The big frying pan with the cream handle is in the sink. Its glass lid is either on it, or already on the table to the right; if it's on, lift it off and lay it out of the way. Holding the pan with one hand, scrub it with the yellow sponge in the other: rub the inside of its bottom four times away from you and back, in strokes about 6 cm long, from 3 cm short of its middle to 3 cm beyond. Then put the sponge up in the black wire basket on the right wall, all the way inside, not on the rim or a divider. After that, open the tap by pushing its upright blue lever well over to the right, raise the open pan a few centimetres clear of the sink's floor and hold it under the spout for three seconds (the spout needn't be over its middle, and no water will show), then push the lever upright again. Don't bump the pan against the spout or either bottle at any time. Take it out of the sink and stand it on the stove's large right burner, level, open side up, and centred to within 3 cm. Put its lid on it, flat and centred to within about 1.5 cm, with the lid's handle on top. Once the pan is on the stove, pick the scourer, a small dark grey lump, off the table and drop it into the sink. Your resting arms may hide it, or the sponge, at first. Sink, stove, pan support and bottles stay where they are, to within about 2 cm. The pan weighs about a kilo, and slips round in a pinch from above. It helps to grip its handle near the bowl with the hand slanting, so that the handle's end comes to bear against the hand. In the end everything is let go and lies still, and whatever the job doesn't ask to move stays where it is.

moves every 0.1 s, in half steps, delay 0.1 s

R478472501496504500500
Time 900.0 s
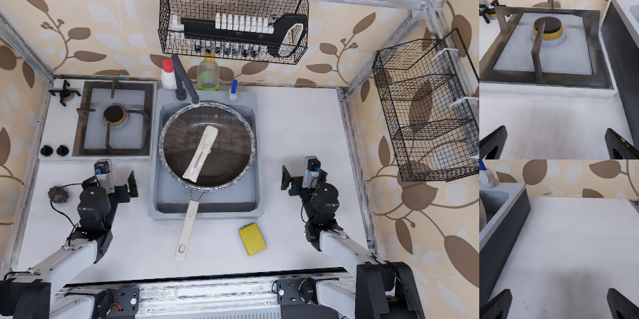C570 R574692315488542590599499514095 L425698306491555583600502509095

R454446502492506500500
R426422506490512502500
R417416510488518503500
R426450502480524501500
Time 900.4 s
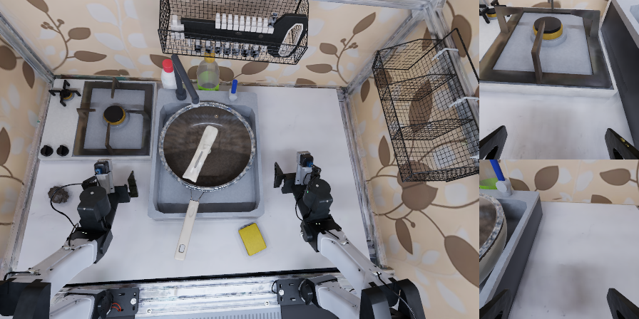C570 R563683316486543589599500516095 L425698306491555583600502509095

R440482495474528499500
R448494492474530497500
R448496496476530497500
R444490497478530497500
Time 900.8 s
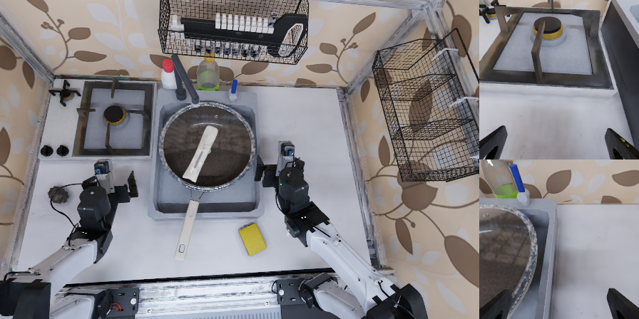C570 R548676317490551585599502510095 L425698306491555583600502509095

R442484499482528499500
R440482497484528499500
R440484495484526497500
R440484495484524497500
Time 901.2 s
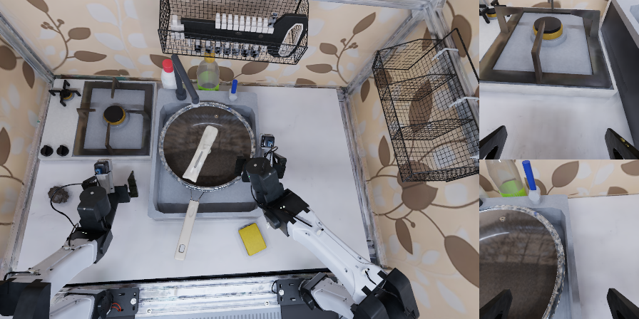C570 R534673318497558581600503502095 L425698306491555583600502509095

R440484495486524495490
R440486493486522495490
R438488491486522495494
R438488489488520495491
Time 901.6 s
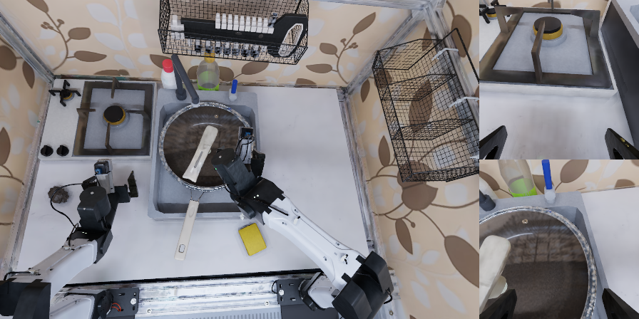C570 R520669319501564577600503496086 L425698306491555583600502509095

R438488489488520493491
R444490489490518494495
R466496490492516492500
R481500489492514490491
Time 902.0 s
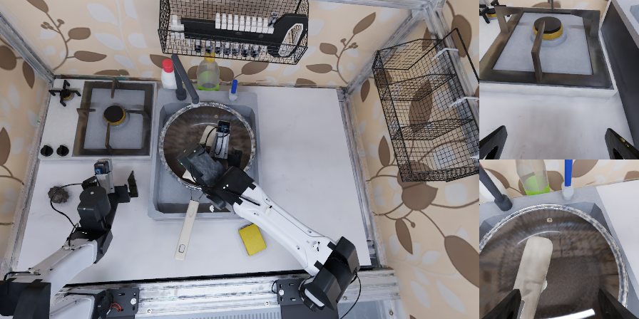C570 R506666319504568574599505491077 L425698306491555583600502509095

R484498489494514490491
R480492493496512492495
R480494491496510492500
R488496491496508492500
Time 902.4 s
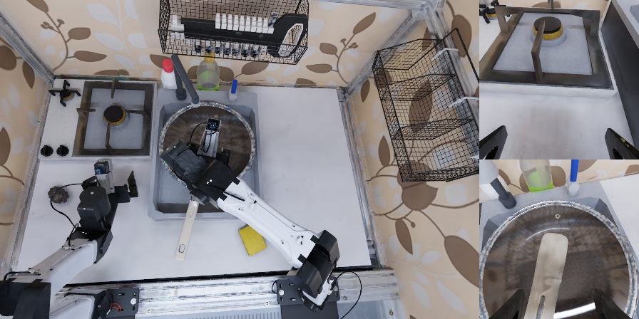C570 R500666318507570571599504487068 L425698306491555583600502509095

R494498494498508492500
R496500494498508492500
R494498496500506492500
R492498496500506492500
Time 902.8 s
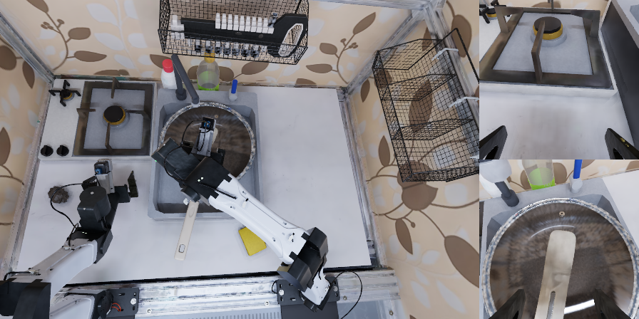C570 R497665318508571569599504485068 L425698306491555583600502509095

R492498496500506492500
R498498496500506492500
R504500496502506490500
R510500494502504490500
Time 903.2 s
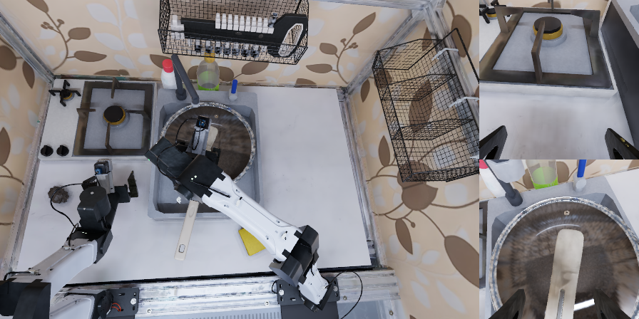C570 R494665318509572569599503484068 L425698306491555583600502509095

R508498496502504492500
R506498498502504492500
R506498498502504492500
R504498498502502494500
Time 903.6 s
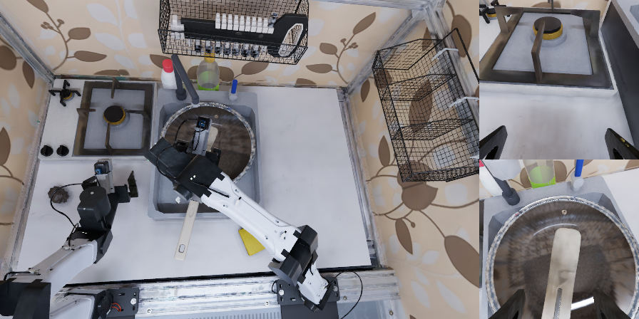C570 R495665318511572568599502483068 L425698306491555583600502509095

R504500498
hold
hold
hold
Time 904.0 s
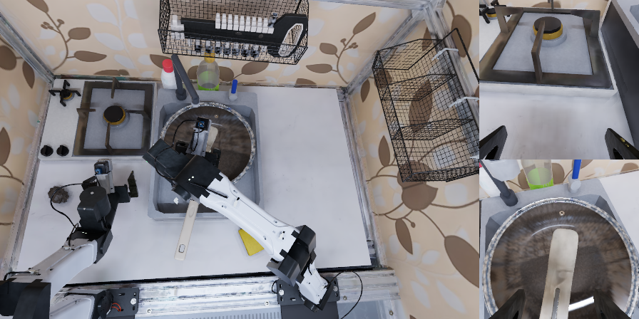C570 R495665317513571569598499482068 L425698306491555583600502509095

hold
hold
R496522498500512500500
R494538496500520500500
R496542494500520500500
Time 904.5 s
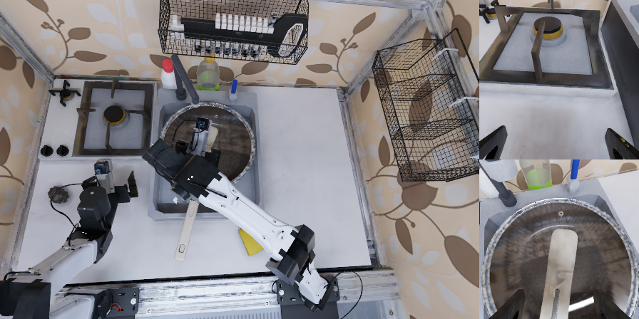C570 R494666318515571569598500478068 L425698306491555583600502509095

R502542490498518500495
R506528492500516500495
R506520496502514502500
R504518498502510500500
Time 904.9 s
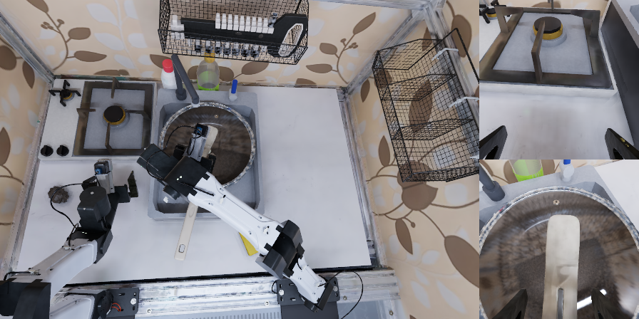C570 R494673316520571567596499472064 L425698306491555583600502509095

R502518498502508500494
R502518498500506500494
R502520498
R504522498
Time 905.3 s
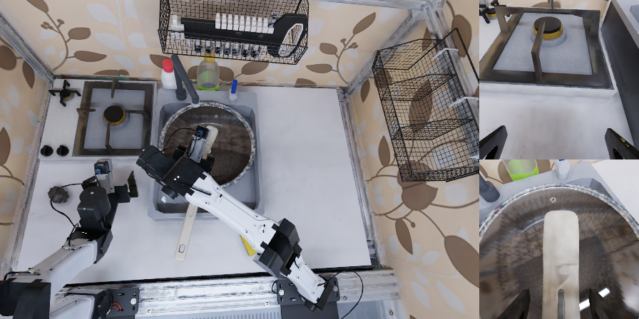C570 R494675316522571567595500468058 L425698306491555583600502509095

R504522496
R502520498
R500508498
R500502500
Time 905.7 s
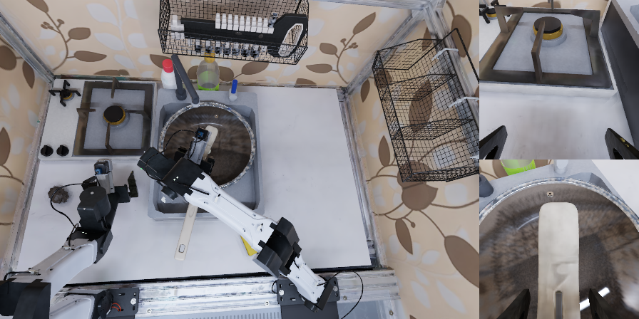C570 R494677316523571566594499467058 L425698306491555583600502509095

hold
hold
R502504498
hold
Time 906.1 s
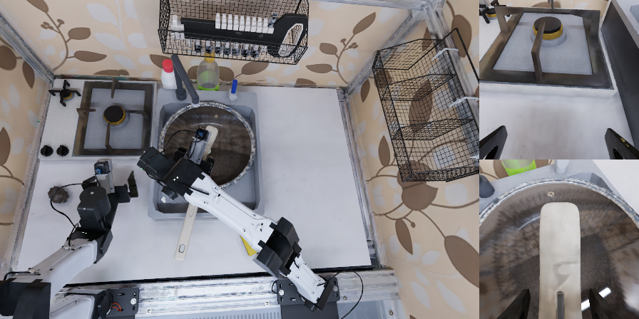C570 R494678316523571566594500467058 L425698306491555583600502509095

hold
R500494500
R500492500
R500492500
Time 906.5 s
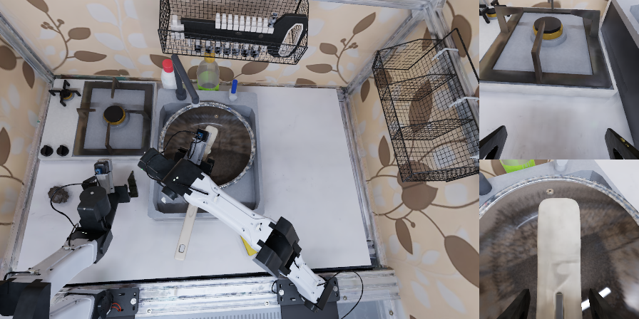C570 R494679316524571566594499467058 L425698306491555583600502509095

R500492500
R500492500
R500492500502502500460
R500492500502502500460
R500494500502502500461
R500492500502500500466
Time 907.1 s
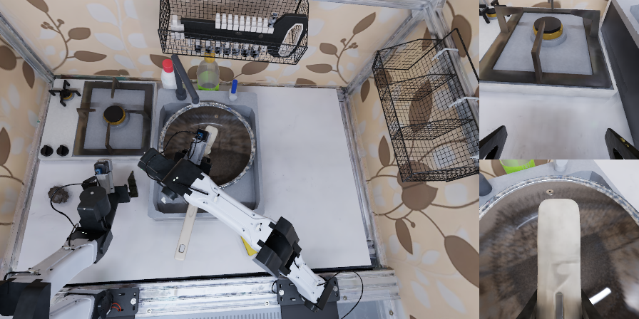C570 R494679316524571566594499467034 L425698306491555583600502509095

R498492500502500502466
R498492500502500502466
R502472498504498500490
R504452498504494500490
R508434496506490500490
R512414495508486500490
R520396491510480498490
